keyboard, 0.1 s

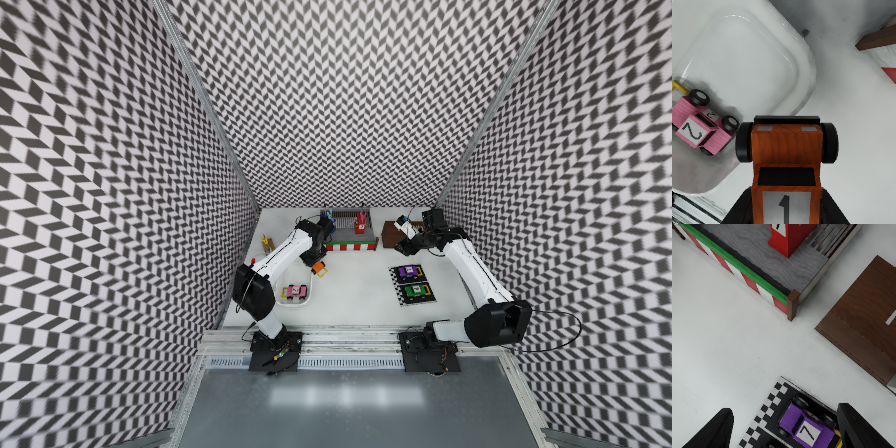R 275 678 443, -37 82 43, 76 1 64, 63. L -105 732 394, -10 99 12, 73 0 68, 38. Camera 896, -1 77 63, 100 1 0

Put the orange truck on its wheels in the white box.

L> a9 r1 s1 q4 x38
